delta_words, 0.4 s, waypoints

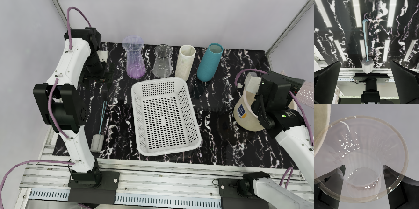R 478 510 321, 72 28 63, 3 -92 38, 65. L -245 655 413, 0 100 1, 100 1 -6, 85. Camera 810, 1 89 45, 100 -2 0

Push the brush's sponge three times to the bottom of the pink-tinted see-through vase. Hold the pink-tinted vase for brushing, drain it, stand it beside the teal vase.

R right 24 down 6 near 12 tipnear 6 cw 9 tipright 11 close 39 L left 2 away 2 tipright 1 open 1
